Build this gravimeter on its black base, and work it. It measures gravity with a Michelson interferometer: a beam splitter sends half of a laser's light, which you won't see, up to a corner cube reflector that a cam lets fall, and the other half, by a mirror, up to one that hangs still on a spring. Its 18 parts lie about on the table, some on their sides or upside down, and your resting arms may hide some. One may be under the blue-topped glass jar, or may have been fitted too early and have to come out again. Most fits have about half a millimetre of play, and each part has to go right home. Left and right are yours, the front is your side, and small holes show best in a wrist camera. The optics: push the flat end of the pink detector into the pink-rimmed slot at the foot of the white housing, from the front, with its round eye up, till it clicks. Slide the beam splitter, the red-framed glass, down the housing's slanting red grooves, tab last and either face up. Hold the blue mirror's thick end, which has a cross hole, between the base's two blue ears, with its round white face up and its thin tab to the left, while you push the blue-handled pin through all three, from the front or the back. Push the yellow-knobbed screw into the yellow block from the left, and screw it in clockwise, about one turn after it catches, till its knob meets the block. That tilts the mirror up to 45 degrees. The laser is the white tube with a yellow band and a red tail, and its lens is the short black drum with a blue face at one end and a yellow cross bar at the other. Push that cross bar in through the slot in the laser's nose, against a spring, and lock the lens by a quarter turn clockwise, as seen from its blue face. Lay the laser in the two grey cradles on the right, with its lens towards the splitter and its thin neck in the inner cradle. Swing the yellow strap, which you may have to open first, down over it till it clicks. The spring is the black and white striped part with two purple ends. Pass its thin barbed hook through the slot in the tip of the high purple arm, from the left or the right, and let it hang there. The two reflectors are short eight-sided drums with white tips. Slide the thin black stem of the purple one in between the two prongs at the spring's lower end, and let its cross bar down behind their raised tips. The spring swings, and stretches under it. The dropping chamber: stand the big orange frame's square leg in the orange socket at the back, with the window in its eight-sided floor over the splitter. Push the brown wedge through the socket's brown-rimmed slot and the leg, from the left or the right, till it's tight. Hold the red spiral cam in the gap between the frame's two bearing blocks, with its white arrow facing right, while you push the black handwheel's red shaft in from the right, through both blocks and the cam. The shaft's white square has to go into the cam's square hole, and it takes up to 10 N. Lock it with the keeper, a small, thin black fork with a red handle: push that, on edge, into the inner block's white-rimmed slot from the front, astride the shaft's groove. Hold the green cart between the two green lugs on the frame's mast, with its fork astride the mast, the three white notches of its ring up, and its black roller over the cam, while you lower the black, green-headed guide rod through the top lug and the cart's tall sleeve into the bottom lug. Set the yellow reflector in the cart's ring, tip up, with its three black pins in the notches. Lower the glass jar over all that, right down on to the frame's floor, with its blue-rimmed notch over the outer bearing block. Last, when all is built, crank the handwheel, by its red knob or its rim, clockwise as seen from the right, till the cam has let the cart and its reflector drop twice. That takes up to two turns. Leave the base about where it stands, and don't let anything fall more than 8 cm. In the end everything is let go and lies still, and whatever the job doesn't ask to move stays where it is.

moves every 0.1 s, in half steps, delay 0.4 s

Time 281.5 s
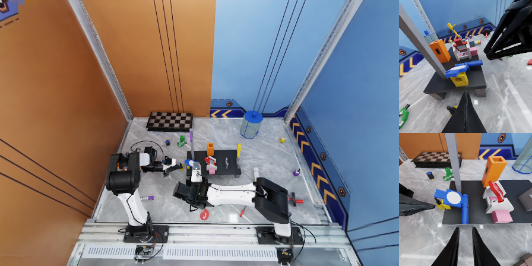C550 R496699349501553585600499499022 L477705362597525507500527404000

L500472522566498499500
L499470523566498499500
L500468524566500499500
L501466527566500499500
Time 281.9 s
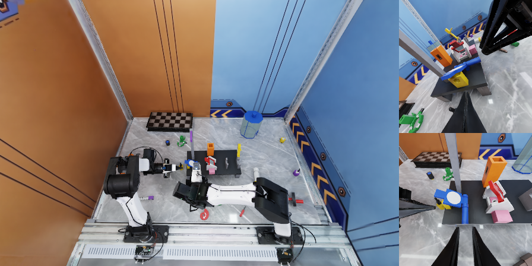C550 R496699349501553585600499499022 L477705362597522513500548413000

L500466524565500500500
L498470521563500499500
L498472521563500499500
L499478519562500501500
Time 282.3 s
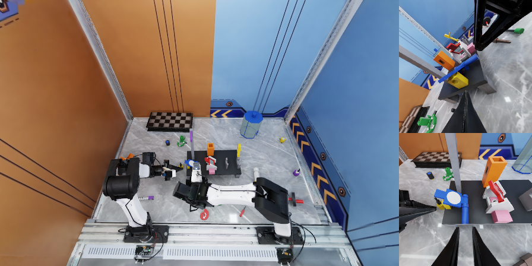C550 R496699349501553585600499499022 L477706362597519518501567426000

L500480517560498500500
L502476516562498501500
L503476514563500499500
L502470516563500499536
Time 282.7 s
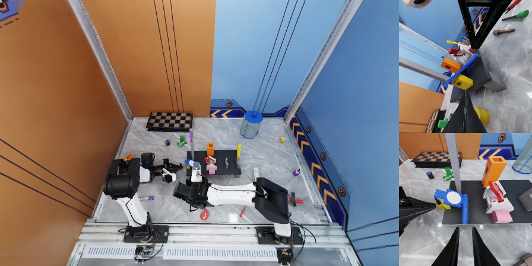C550 R496699349501553585600499499022 L477704363597513521501584445000

L501470513562498501536
L495470514542496502521
L490470515523494501500
L489474517510492499500
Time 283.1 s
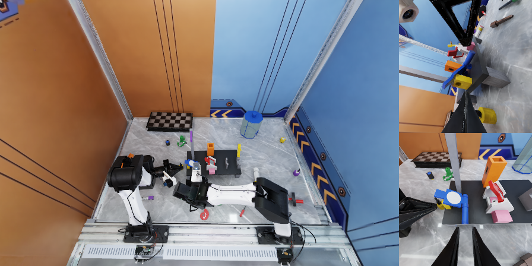C550 R496699349501553585600499499022 L477705363597508524501594465007

L492476516507494500500
L492476516509494501500
L492476516509494501500
L492476516512494501500
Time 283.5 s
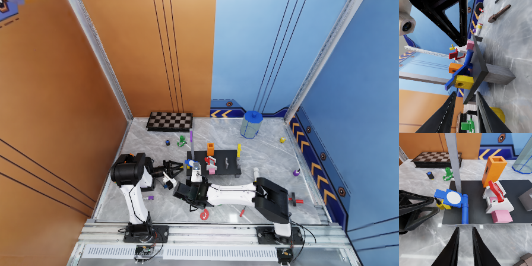C550 R496699349501553585600499499022 L477705364597505524501598478035

L492478516512494501500
L492478516513494502500
L493478514512494501500
L495482514510496499500
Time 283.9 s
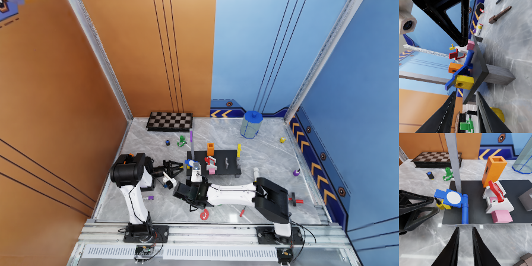C550 R496699349501553585600499499022 L477705364597505524501597476035

L498492511506496502500
L497498508
L498502503
hold
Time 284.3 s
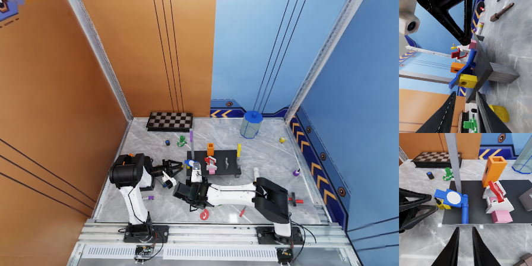C550 R496699349501553585600499499022 L477702365597504525501598480035

L500504500
L500504500
hold
hold
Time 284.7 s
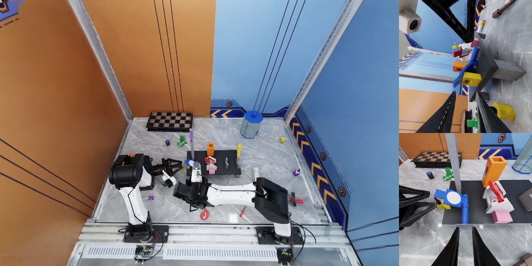C550 R496699349501553585600499499022 L476701366596504527501598482035

hold
hold
hold
L501500498487500498500
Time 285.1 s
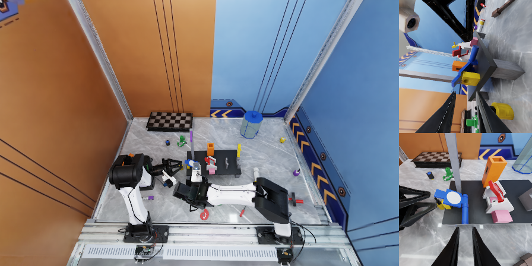C550 R496699349501553585600499499022 L476702366596505527500598482035

L501498498472500498500
L501500498461500498500
L500502500453502498500
L504512498448502499500
L504518493443502498500
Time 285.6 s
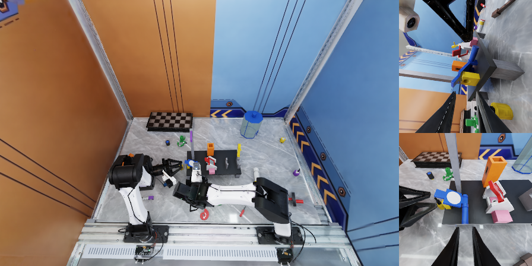C550 R496699349501553585600499499022 L476702366596505527500598479035

L505520489442502500500
L506518487443502498500
L506516487443504498500
L506514487443504498500
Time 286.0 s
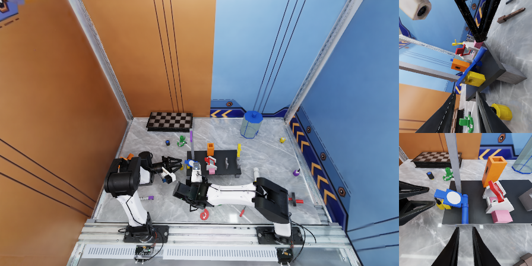C550 R496699349501553585600499499022 L476700367596509526501593463035

L506512487443504498500
L507510483443504498500
L508510481443504498500
L508508481445502496500
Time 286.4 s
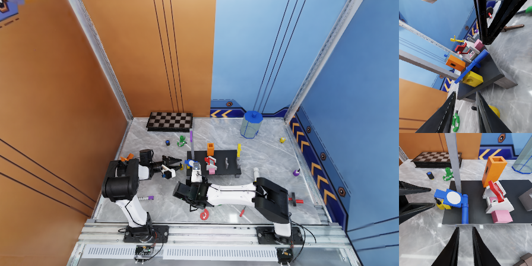C550 R496699349501553585600499499022 L476701367596515523501581442035

L507508483445502496500
L507512483443502498500
L507510486442504497500
L507516483440504496500
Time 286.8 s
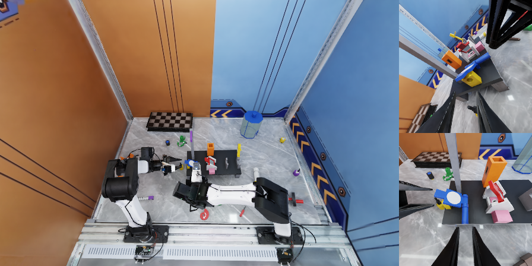C550 R496699349501553585600499499022 L476701367596520519501565424035

L506520480437504496500
L507520478437502496500
L509516480437502496500
L509514480438502495500
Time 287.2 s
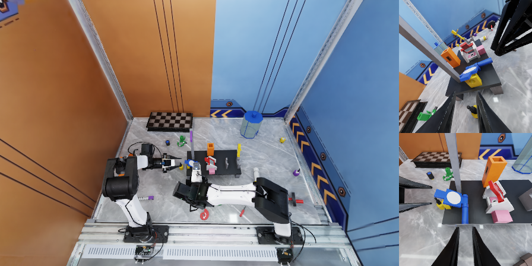C550 R496699349501553585600499499022 L475700368596524515501549413035

L508514481438502495500
L508512481436502495500
L508512481436502495500
L508510481437502496500
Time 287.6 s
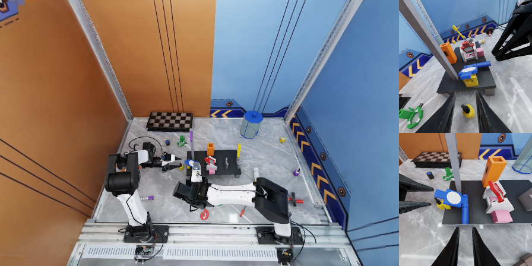C550 R496699349501553585600499499022 L475700367596526508501527404035

L509510480437502496500
L509508480436502495500
L509508480436502495500
L509508480433502496500
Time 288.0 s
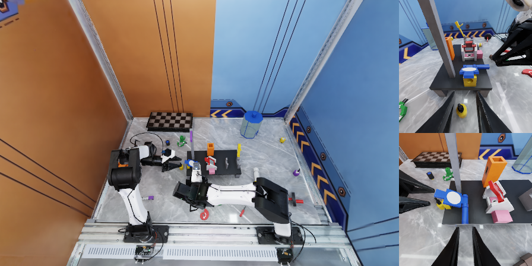C550 R496699349501553585600499499022 L475701367596527502501504400035

L509506480435502497500
L509506480435500497500
L509504480435500497500
L511504481433500496500
